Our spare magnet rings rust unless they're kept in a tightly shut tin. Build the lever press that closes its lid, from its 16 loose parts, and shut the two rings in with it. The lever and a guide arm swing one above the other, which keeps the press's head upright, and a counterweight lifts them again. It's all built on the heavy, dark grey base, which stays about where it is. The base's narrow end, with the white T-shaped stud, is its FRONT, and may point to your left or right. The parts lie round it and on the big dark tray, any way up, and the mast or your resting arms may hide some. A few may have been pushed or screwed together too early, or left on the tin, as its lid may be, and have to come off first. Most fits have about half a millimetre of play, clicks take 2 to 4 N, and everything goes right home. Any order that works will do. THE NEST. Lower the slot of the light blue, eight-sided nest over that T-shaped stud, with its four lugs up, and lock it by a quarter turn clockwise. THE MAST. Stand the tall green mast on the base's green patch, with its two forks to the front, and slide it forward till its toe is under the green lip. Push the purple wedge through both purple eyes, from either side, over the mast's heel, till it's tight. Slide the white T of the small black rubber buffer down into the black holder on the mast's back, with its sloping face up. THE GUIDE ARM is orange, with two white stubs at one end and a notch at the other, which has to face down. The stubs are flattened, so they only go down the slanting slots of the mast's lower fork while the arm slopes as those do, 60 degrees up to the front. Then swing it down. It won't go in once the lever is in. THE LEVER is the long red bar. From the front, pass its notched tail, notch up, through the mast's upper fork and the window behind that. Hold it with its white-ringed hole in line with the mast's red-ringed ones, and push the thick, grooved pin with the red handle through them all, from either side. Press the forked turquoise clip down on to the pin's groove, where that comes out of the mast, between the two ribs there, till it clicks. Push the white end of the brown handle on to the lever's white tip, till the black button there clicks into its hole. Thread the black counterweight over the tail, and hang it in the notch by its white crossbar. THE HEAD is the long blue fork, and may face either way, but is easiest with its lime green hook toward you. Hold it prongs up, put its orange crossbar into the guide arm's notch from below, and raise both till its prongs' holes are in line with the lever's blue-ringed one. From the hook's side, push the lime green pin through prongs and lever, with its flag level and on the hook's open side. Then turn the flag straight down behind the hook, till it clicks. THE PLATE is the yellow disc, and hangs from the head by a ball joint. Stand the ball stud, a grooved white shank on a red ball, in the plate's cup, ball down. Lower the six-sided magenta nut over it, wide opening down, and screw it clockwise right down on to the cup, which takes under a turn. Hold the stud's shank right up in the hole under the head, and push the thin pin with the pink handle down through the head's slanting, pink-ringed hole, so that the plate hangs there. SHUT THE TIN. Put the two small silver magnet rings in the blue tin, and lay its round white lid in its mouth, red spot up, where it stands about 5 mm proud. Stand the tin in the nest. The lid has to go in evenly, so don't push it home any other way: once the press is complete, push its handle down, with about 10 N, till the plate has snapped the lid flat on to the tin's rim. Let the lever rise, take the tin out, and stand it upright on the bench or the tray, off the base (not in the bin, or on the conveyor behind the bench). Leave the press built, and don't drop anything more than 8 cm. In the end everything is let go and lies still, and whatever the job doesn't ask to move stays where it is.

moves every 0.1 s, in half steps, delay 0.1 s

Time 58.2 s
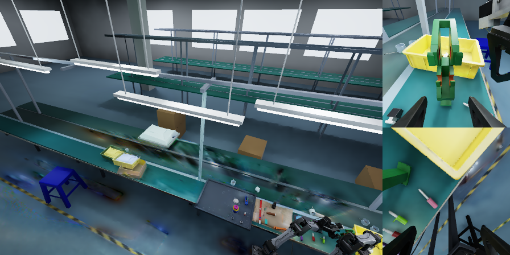C532 R828903414505600502516501401091 L823902449592527472471500404058

R504496501 L528502493500496493500
R504496501 L524500495500496493500
R504496501 L520496500500496493500
R504496501 L518494503500496493500
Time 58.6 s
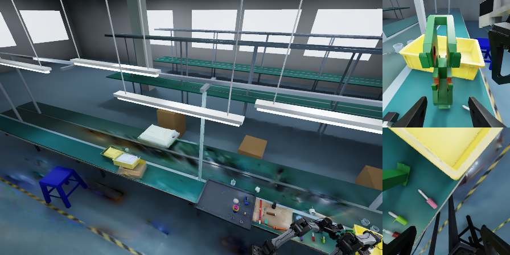C532 R828904414505600501515501401091 L824903448592527472471500404058

R504496501 L516494505500496493500
L515498503499496494500
L515500503501496496500
L512498504501496496500
